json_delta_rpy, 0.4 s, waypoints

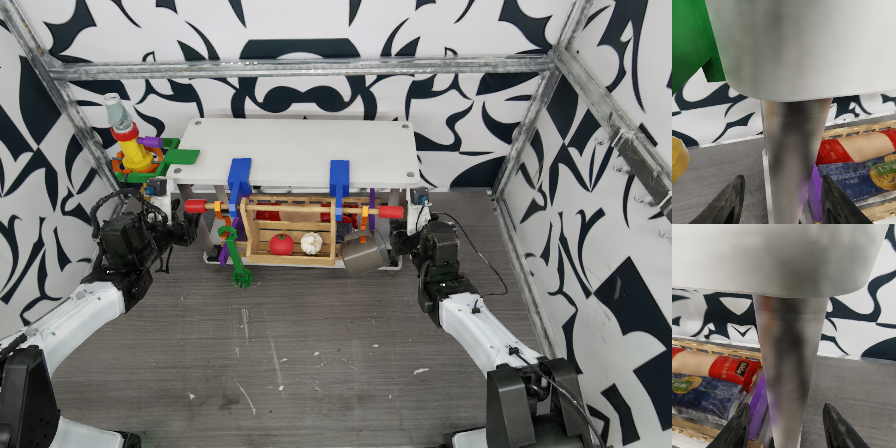R 444 -229 244, 96 16 -22, 17 -99 1, 53. L 468 238 252, 95 -25 -20, -25 -97 1, 55. Camera -110 -83 889, 63 0 -77, -1 -100 -1

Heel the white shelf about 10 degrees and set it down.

{"right": {"position": {"x": 7.0, "y": 0.2, "z": 14.1}, "rotation": {"roll": 0.6, "pitch": -1.9, "yaw": -0.5}}, "left": {"position": {"x": 4.0, "y": -4.1, "z": 7.8}, "rotation": {"roll": 0.0, "pitch": -1.7, "yaw": 0.5}}}
